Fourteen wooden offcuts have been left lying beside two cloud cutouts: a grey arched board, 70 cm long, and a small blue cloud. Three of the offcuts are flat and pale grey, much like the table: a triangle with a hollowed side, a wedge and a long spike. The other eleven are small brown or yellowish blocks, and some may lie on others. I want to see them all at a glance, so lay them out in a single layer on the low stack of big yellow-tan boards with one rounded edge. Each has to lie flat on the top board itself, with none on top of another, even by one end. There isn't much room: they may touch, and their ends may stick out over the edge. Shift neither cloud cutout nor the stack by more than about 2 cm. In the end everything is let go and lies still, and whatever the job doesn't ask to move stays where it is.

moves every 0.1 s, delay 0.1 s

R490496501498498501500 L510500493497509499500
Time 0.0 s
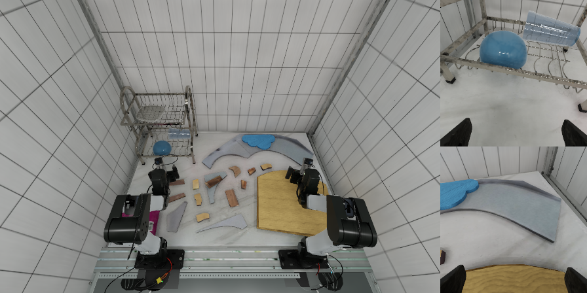C550 R610704376520540590597504476092 L431700381483536592597492521093

R481491502495497501500 L519501486494518499500
R458488506490494502493 L531500476490529500500
R440481512488491503493 L540500470487537500500
R427484513484490503491 L547504466484543502495
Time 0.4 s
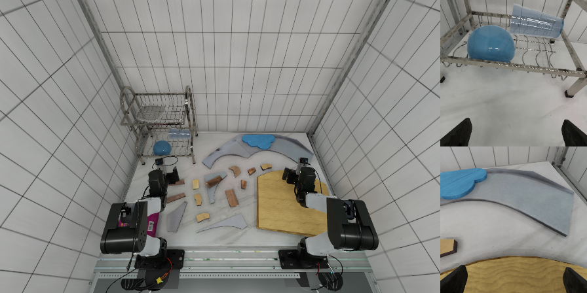C550 R598702378512548587599504485086 L437699376501541591600493502093

R425495507479491503494 L551510463481546504495
R426504502476492502491 L553509462482548506500
R427511500473492500494 L553506461484548507500
R429515499471492498492 L551506458486548509500
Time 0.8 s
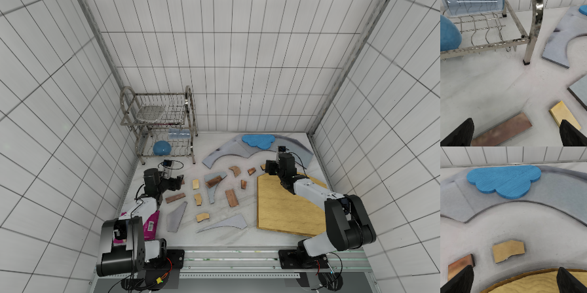C550 R571698383496562578600506500075 L450701367534557575592495462088

R428513499472492496494 L550506456487548511500
R431513498474492495492 L549508455489549512495
R434516496475492494495 L547511454489548513495
R443525493476492493494 L544520453491547514500
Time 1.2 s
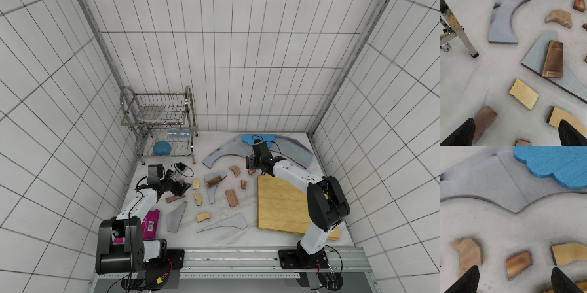C550 R545699388489578561599504512065 L465702357554570547567500425084

R449531492478493493500 L542524453493546514500
R466537490482495495500 L532530461496537511500
R479540489486497496500 L521533472498528508500
R492527490491499497500 L508522485500516505500
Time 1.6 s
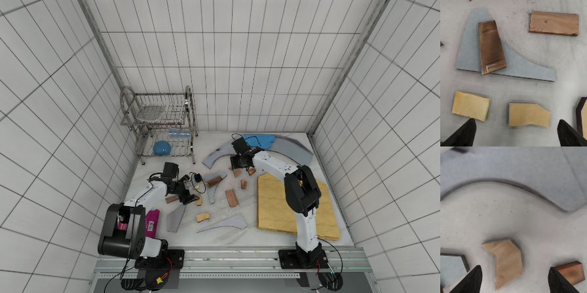C550 R531710388489588545598502519062 L477711346558579520531501405084

R496512495496500499500 L502513491500508503500
R495499498 L501504495501504501500
R494495500 L501502497
R494495500 L501502496
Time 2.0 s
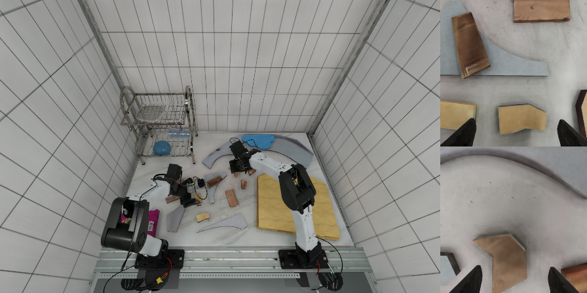C550 R531714386491590542598501519062 L477714345557580517526502403084

R494495500 L501501496
R495495500 L501501496
R496497500 L501500497
L501500498
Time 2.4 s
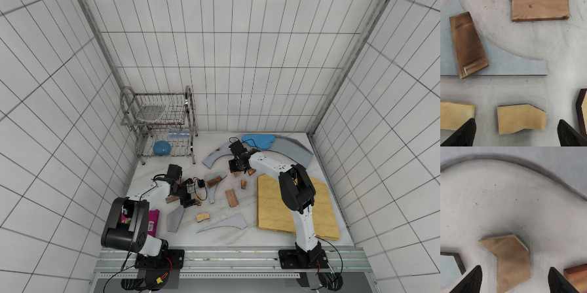C550 R530713387490590543598502519062 L477714344557580516525502403084

hold
hold
hold
hold
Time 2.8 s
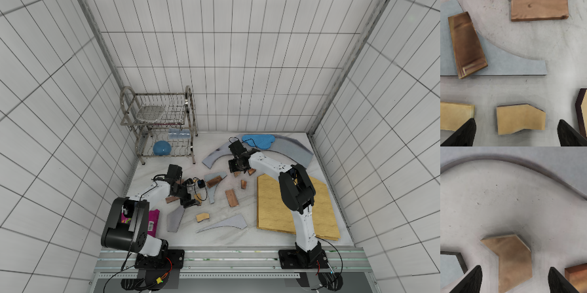C550 R530713386490590542598502519062 L477714344557580516525502403084

R500504500500498500495 L502505497
R499509501500495500495 L504510496499500499500
R500515501500496500500 L504515497
R501520501500496500500 L503516501
R503524500 L502515504
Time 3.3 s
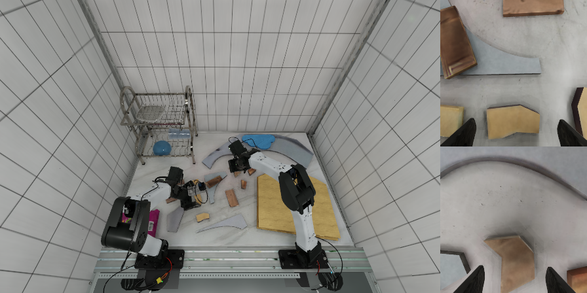C550 R529713387488590543598503521057 L478718342557581514523501403084

R504526499 L502512505
R503523500 L502510506
R503520500 L502508506
R504516501 L501507505
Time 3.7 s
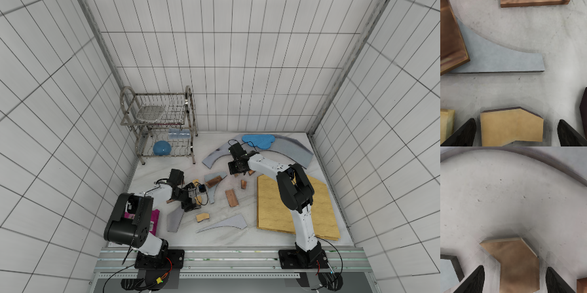C550 R528717386488590542597503522057 L478722342557581514523501403084

R504515500 L501506505
R505514500 L501504504
R505513499 L501504503
R505513499 L500504502
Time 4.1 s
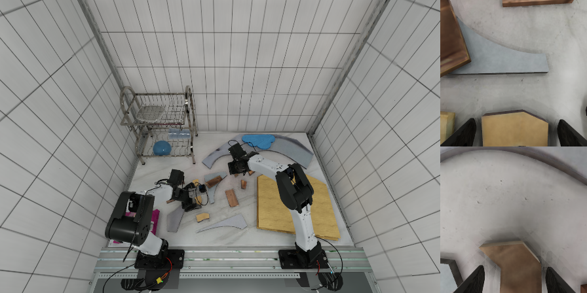C550 R528718387487590543597503522057 L479722342558580515523502403084

R505513498 L499504502
R505513499 L499504501
R504511498 L499504501
R502506499 L499504501
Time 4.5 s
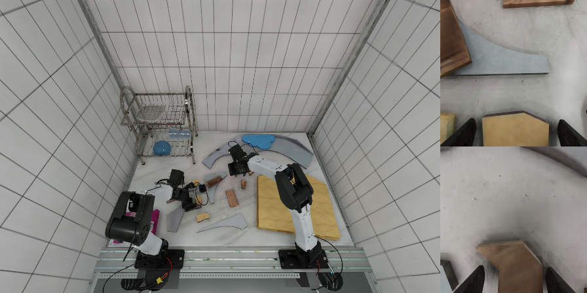C550 R529721386488590541597502523057 L479722343559579516523502403084

R501502500 L498504501
R502502500 L498504500
R502502499 L497504499
R502502499 L497503499
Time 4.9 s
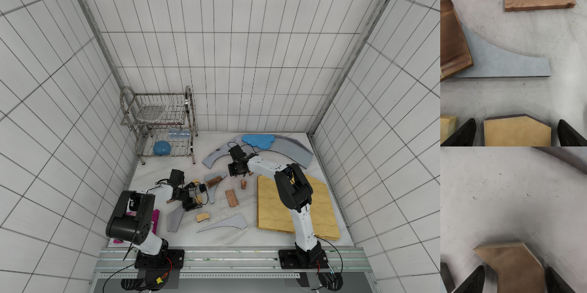C550 R528721386487590542597502524057 L479722343560579516524502403084

R502502498 L497503499
R502502498 L497503498
R502502498 L497503498
R502502498499501500460 L497503498499499502460
R502502498499501500460 L497503498499499502460
R502502498499501499462 L497503498499499502460
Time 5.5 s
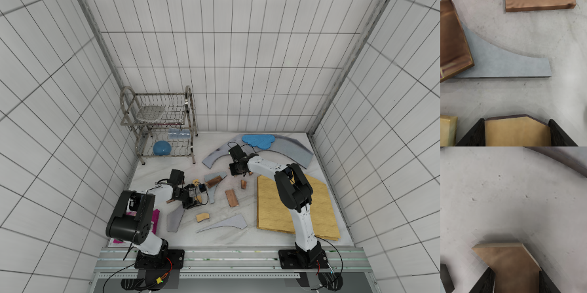C550 R528721387487589543597502524038 L479722343560578516524502403061

R502501498499501499463 L497503498499500502460
R502502498499501499463 L497503498499500502460
R502502497 L497503498499500502460
R501480499501500501490 L499486499501500500490
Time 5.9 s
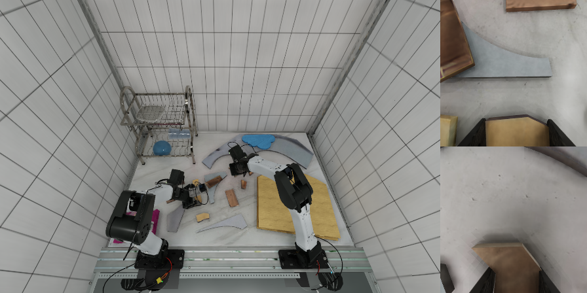C550 R528721387487589543597502524038 L479722343560579516524502403061

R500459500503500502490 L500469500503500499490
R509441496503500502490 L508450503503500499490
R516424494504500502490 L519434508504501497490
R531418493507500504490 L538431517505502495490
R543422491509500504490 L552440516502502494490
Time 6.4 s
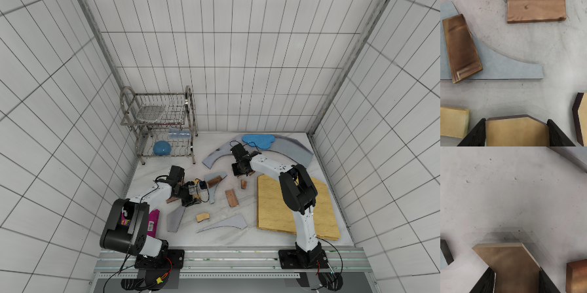C550 R534712382490592539597501523038 L482709345557580518523505403031

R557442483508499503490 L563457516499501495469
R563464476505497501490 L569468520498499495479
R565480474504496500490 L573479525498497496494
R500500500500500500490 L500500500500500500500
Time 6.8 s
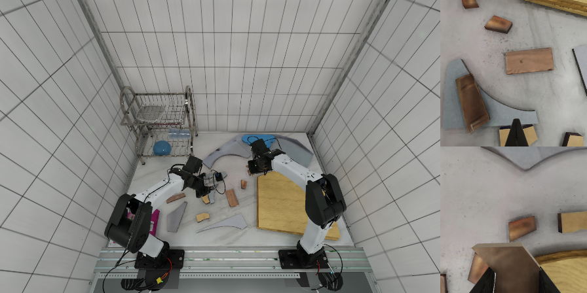C550 R554702375491591540598502519038 L500703347558581513519503402000

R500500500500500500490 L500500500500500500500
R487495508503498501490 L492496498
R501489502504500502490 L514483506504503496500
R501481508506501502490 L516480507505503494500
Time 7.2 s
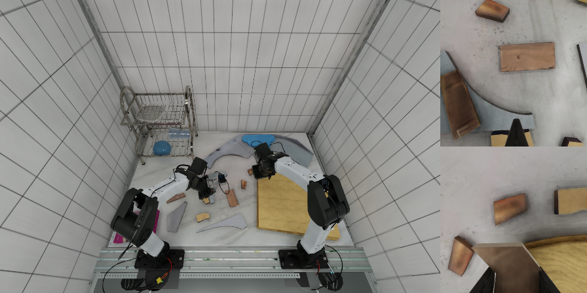C550 R557707371492594533598501519038 L499708345552585510521499402000

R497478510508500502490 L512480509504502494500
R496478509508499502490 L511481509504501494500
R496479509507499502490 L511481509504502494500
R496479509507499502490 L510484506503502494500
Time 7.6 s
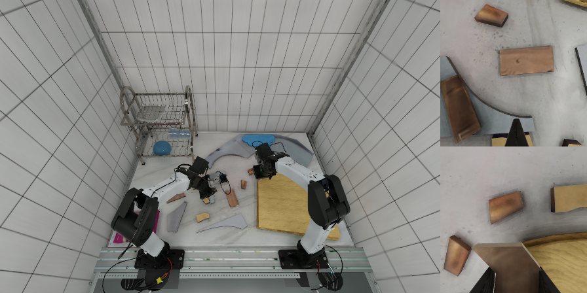C550 R558707371493594534598501518038 L500707346553584511520500402000

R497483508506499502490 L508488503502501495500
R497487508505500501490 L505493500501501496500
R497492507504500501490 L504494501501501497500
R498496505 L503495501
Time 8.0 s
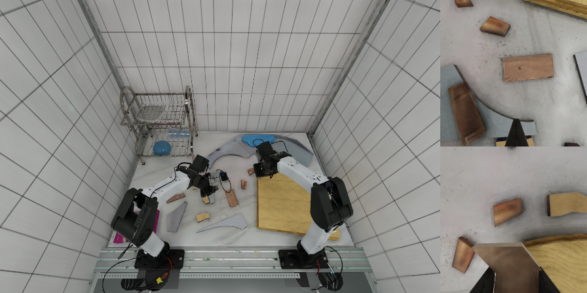C550 R557703373491592538598502518038 L502704347556582511519500402000

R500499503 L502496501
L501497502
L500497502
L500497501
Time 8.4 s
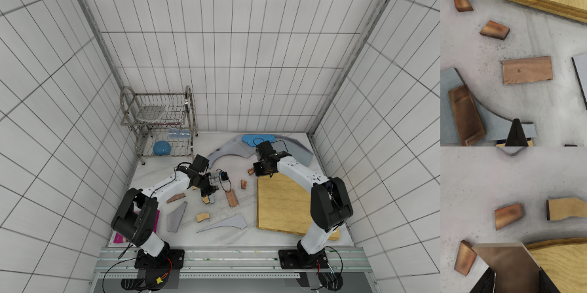C550 R557703373491592539598502518038 L503704347557581511518500402000

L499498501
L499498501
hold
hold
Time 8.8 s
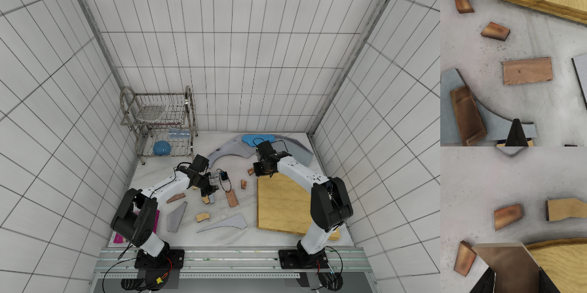C550 R557702374491591539598502518038 L503703347557581511518501402000

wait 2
L493501498500497500518
L485501497500493500518
L479504495500490500532
L473510494499488500519
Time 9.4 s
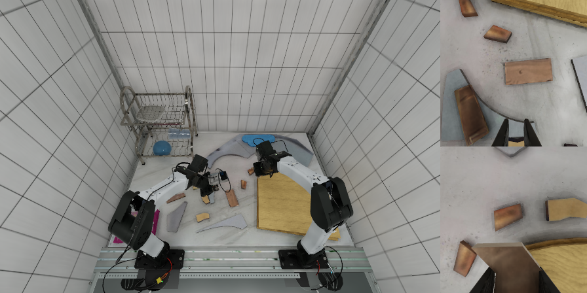C550 R557702374491591539598502518038 L501701347558580515521503402027

L472516495498487501528
L472519496498487501519
L473524497498487501527
L473529498498487501518
